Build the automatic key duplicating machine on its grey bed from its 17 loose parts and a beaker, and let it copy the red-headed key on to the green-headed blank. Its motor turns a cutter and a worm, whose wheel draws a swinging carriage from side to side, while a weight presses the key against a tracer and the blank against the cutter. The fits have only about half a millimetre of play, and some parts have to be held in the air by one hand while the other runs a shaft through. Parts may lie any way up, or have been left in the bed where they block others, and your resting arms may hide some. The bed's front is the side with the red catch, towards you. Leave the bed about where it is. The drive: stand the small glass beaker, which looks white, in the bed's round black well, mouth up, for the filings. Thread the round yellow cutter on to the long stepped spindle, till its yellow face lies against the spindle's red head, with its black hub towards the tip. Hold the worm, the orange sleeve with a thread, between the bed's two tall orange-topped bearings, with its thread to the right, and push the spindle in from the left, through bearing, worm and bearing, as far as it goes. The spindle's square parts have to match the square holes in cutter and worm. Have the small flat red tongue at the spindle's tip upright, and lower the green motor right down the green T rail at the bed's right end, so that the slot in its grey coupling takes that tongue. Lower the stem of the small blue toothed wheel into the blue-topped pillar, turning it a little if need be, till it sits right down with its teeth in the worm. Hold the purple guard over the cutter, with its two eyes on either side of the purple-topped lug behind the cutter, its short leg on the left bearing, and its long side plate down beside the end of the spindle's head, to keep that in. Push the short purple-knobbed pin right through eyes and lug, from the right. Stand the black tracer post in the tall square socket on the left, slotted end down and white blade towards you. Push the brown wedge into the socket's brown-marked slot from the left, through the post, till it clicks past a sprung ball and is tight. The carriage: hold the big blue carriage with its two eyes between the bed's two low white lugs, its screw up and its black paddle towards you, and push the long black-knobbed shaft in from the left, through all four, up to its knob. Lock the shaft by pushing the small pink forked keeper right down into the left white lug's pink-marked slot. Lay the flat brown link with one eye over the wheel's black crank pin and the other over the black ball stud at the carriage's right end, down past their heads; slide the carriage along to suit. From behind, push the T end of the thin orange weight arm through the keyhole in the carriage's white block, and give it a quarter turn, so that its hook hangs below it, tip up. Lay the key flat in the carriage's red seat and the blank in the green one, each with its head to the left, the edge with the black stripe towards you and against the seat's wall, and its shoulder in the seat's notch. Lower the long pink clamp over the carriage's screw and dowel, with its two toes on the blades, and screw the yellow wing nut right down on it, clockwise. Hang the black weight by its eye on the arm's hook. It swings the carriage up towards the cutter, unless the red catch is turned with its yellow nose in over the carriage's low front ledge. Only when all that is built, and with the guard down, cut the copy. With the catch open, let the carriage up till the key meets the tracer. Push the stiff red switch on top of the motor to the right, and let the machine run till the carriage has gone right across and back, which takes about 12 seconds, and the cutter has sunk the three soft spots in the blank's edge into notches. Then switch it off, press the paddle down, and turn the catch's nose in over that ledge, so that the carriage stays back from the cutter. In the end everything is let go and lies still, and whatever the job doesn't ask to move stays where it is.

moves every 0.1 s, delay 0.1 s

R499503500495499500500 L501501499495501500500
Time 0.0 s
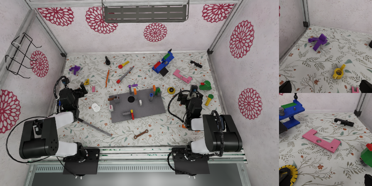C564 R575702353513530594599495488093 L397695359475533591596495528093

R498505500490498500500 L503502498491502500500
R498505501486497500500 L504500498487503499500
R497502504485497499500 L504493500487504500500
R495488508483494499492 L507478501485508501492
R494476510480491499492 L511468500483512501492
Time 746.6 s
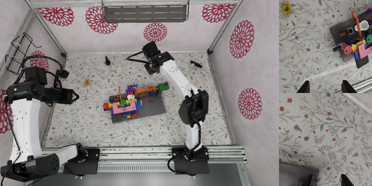C564 R520680381501585552586473543033 L418661323529589536595478479044

R535500534509522504500
R531498531509520503500
R535499532510521503500
R537499532511521503500
R534498530511520503500
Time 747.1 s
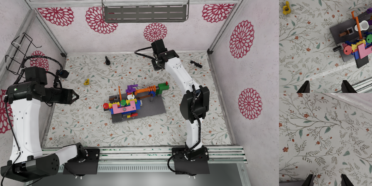C564 R532684390509583554594475522033 L418661323529589536595478479044

R538501529511521503500
R540504528510522503500
R538505526510520503500
R541508525509521503500
R543509524510521502500
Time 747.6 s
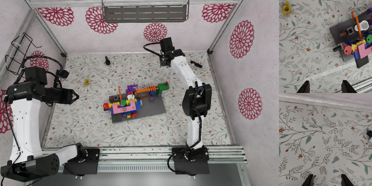C564 R545686398517580558598479500033 L418661323529589536595478479044

R541509522509521502500
R543512521510521502500
R545513520510521502500
R544513519510521502500
R546514518510521501500
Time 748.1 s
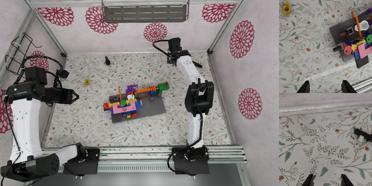C564 R560691405527577559596484478033 L418661323529589536595478479044

R546516517510521501500
R547518515510520501500
R547520514510520501500
R547522512510519501500
R545523512510519500500
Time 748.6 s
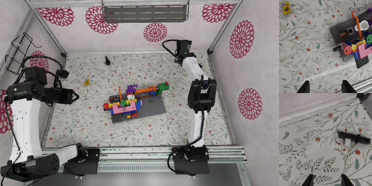C564 R576698409536574557590490457033 L418661323529589536595478479044

R532515509509514499500
R527516507507512499500
R523515505506510499500
R523516505506510498500
R524518503505509498500
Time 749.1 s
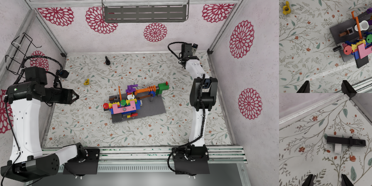C564 R586706411541572556584494447033 L418661323529589536595478479044

R521515502504508498500
R516512502503507498500
R513509503503506498500
R512509502503506498500
R512510500502506498500
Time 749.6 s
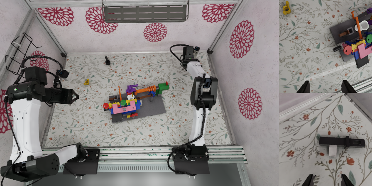C564 R590711411543571555582494444033 L418661323529589536595478479044

R513511499502506497500
R513512499501506497500
R512511499501506497500
R511508500501505498500
R510504500502505498500
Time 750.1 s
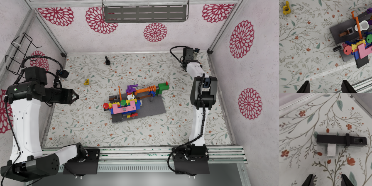C564 R591715411543572554582494443033 L418661323529589536595478479044

R510502501503505498500
R510501501503505498500
R509501500502505498500
R509501500502505498500
R508502500502504498500
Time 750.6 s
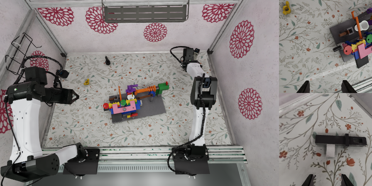C564 R591715411544572554581494442033 L418661323529589536595478479044

R506502500501503498500
R503502500
hold
hold
R499498501
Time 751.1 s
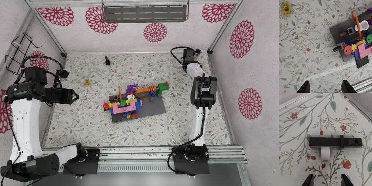C564 R593716411547570553579493439033 L418661323529589536595478479044

R499498501
R499498501
R499498501
R499498501
R499498501
R499498501
R499498501
R501487501497497498500
R502477502493494497500
R505467506493490494500
R509464509494487492500
R510477504492485491495
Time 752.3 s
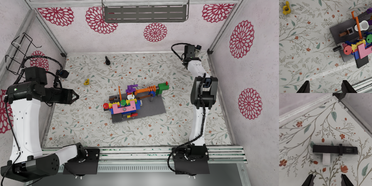C564 R594709413548569554581489443033 L418661323529589536595478479044

R509484501491483491495
R508487501490481489500
R508486502490478487500
R509485503491477486500
R510485503492476485500
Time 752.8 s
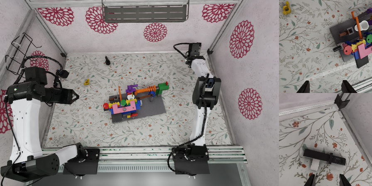C564 R599706414547569554587472460029 L418661323529589536595478479044

R511485502492477484495
R510484501492477483495
R509479502493477483500
R508478501494476483500
R508476501494477483500
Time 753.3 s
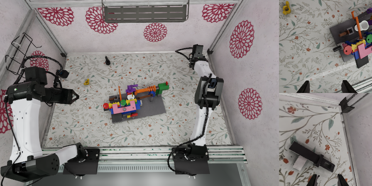C564 R604710413546569555587451488024 L418661323529589536595478479044

R508473501494477483500
R507472502495477483494
R506473500495477483494
R506475499494477483495
R506477500494477483500
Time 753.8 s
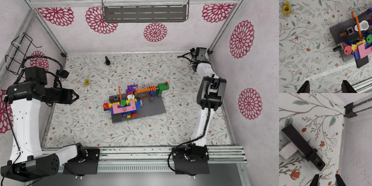C564 R608711411546568557575436517018 L418661323529589536595478479044

R505478501494476484500
R503480501493476485500
R502482501494476486500
R501483502494476487500
R500486503495476490500
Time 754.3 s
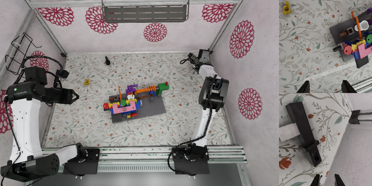C564 R612714410543569558555429543017 L418661323529589536595478479044

R499485505497477493500
R501487509499477496500
R502489512501477498500
R506488514503480500500
R510487517506483501500
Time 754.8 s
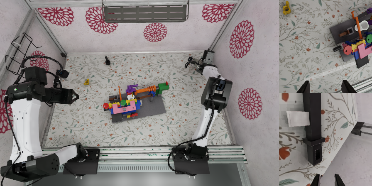C564 R614714410534570562539429559017 L418661323529589536595478479044

R506490515505488501500
R503494514505489501500
R500495513504490502500
R498494512504491502500
R501496508504494501500
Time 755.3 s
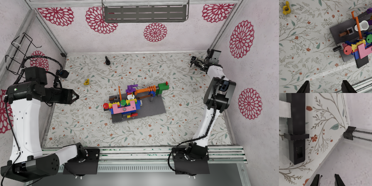C564 R618712414527568568533427559017 L418661323529589536595478479044

R502499504503495501500
R502502503502496501500
R503506501501496501500
R503509500501497502500
R503509500500497502500
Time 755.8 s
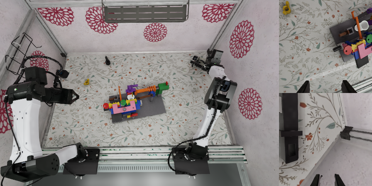C564 R621712414526566570532426559017 L418661323529589536595478479044

R500508500500497502500
R498506501500496502500
R496503502501496501500
R496502502501496501500
R496502502501496501500
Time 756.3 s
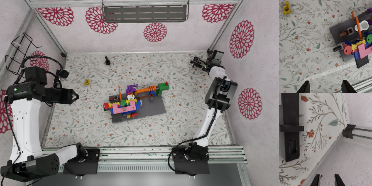C564 R622713414526567570533426559017 L418661323529589536595478479044

R496503501501496502500
R497503501500497501500
R498504500
R498504499
R499503499
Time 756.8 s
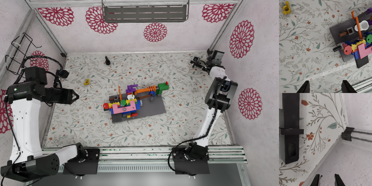C564 R621713415524566571532426559017 L418661323529589536595478479044

R499502499
hold
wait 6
R501505501
R502510502501500500500
R502516503
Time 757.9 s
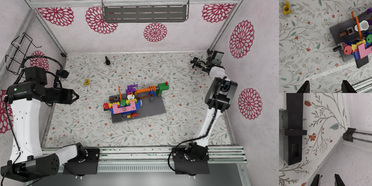C564 R621714415523567571531426559017 L418661323529589536595478479044

R502521502
R499519502500501500500
R497515503
R490506506
R485500509
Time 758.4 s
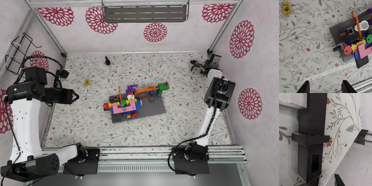C564 R621723414523568570532427560017 L418661323529589536595478479044

R480497510
R478498511
R482499510
R487498508
R491497507
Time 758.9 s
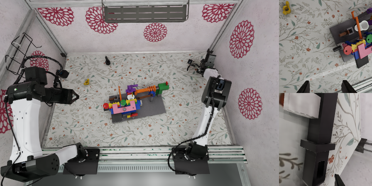C564 R615723417523567570531426560017 L418661323529589536595478479044

R491497508
R489497508
R488497509
R489497508
R491497507
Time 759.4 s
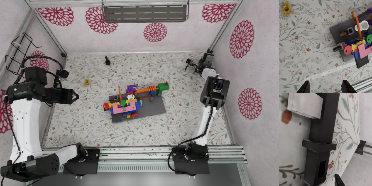C564 R612723418524567571531426560017 L418661323529589536595478479044

R494497505
R496497504
R496497504
R496497504
R496497504
R497497503
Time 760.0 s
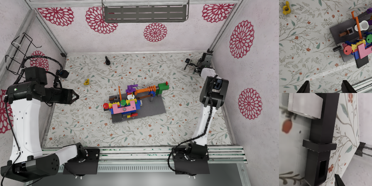C564 R611723419524567571531426559017 L418661323529589536595478479044

R498497502
R500497501
R502497501
R502497501
R501498501
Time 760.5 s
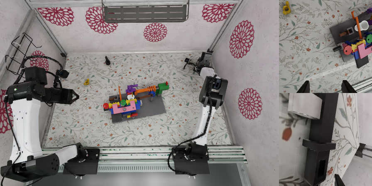C564 R610722420524567570532426559017 L418661323529589536595478479044

hold
R505491497499499501500
R508483494498499501500
R508471496499499500500
R507459499502499500500
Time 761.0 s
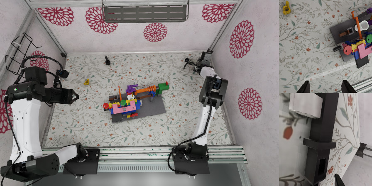C564 R610722419524569569533428561017 L418661323529589536595478479044

R507459501504498499500
R506461501505498499500
R504464501505498499500
R503465502505498499500
R503465502505498499500
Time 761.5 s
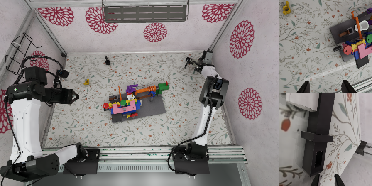C564 R611721418524570567534429562017 L418661323529589536595478479044

R503464503505498499500
R504466503506498499500
R503475503505499499500
R501488502
hold
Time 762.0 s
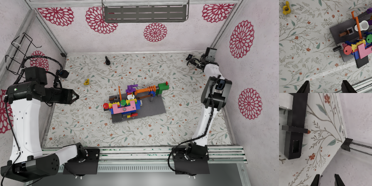C564 R612711419524567571532426559017 L418661323529589536595478479044

R498508500
R499508500
R499508500
R499508500
R499508500
R499508499
R499509499
